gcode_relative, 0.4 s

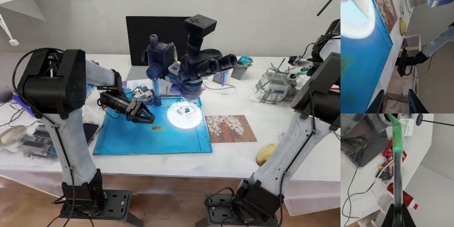R 455 -629 217, 32 -73 -61, 51 -40 76, 11. L 264 75 118, -26 -90 -34, -32 -25 91, 36. Camera -79 -11 546, 66 2 -75, 3 -100 0

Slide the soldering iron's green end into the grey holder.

T1 G91 G1 X4.7 Y-0.3 Z-8.4 A0.0 B0.0 C0.0 S0.0
T2 G91 G1 X0.0 Y0.0 Z0.0 A0.0 B0.0 C0.0 S35.6
